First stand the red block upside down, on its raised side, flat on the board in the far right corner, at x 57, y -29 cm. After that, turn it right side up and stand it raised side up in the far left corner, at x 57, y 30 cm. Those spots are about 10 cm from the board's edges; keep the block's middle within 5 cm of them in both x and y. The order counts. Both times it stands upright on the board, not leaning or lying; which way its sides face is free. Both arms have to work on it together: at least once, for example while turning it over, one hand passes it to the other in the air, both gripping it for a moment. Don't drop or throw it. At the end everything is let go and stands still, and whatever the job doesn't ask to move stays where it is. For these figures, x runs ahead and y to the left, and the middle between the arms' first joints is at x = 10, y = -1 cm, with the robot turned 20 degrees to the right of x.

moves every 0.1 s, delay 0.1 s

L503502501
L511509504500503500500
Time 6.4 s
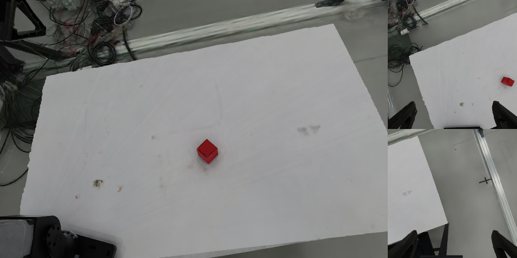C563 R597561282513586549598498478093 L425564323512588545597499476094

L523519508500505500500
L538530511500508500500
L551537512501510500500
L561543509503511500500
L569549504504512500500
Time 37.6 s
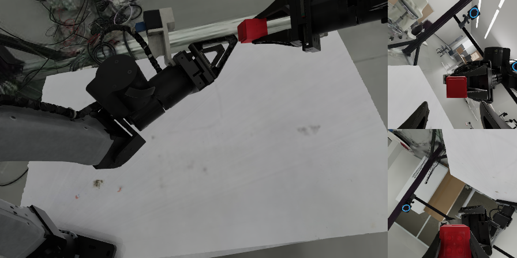C563 R511587336412544520506552415031 L504587331580493560529418451064

R500503501 L516499511
R500502501 L516500512
R500501501 L515502510
R501500501 L513504509
L513504508
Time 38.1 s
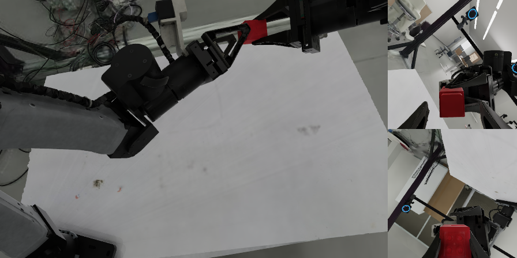C563 R511588336412544520507551414031 L508585334580491560528418450064

L513504508
L513504508
L511505506
L509505504499500502484
L507505503499500502484
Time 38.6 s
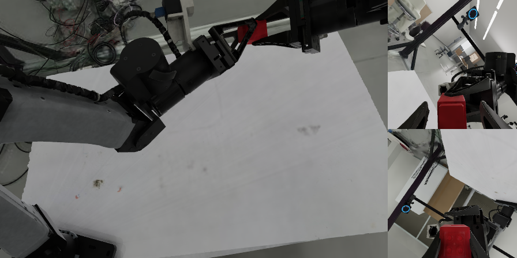C563 R511588336413544520507551414031 L510586336580492560529418451053

L507504503499500502491
L506503503
L506502502
L505502502
L503504501500500501467
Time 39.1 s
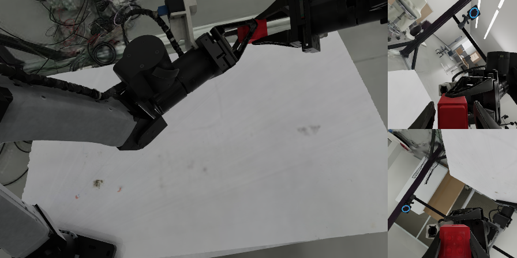C563 R511588336413544520507552415031 L511586336580493560529418451049

L501503501500500501467
L500501500500500500483
L500501500500500500485
L500501500500500500485
L500501500500500500485
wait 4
R500500500500500500534
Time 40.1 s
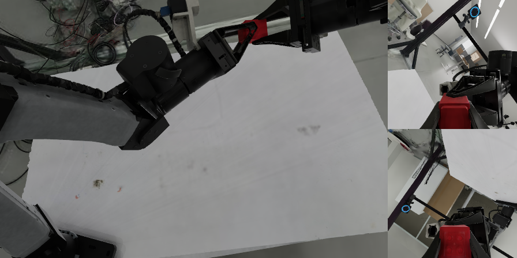C563 R511588336413544520507552415031 L512586336580493560529418451031

R500500500500500500534
R500500500500500500525
L500498500
L500497500
L500497500
L499497500
R508496498 L485498499499499502490
R516492496 L470499499498498504490
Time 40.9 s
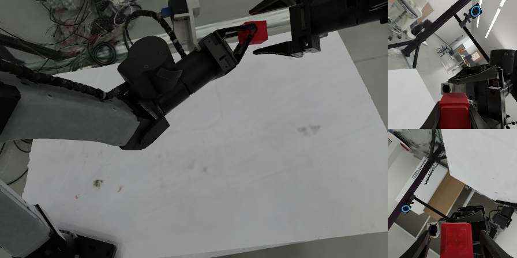C563 R511588336413544520507552415064 L512588337580494560530418452031

R514491495 L470498497498498504490
R518488494 L463499499497497507490
R519485492 L462505498495497511490
R520481490 L456512498492497514490
R520479489 L454516498491496516490
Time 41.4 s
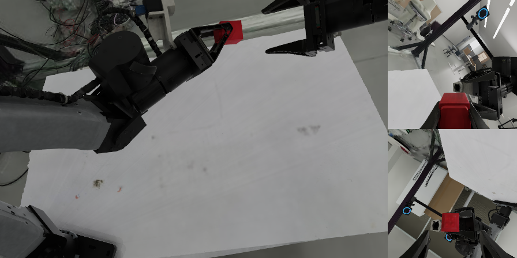C563 R518587336414546520506550414064 L498586337575503566540419457031

R517479488502498502500 L455521498489497517490
R514479487502498502500 L455527496488497518490
R508480488502498502500 L455529496487497519490
R504480490503498502500 L455531495487498519490
R501481491504498502500 L455530494487498518490
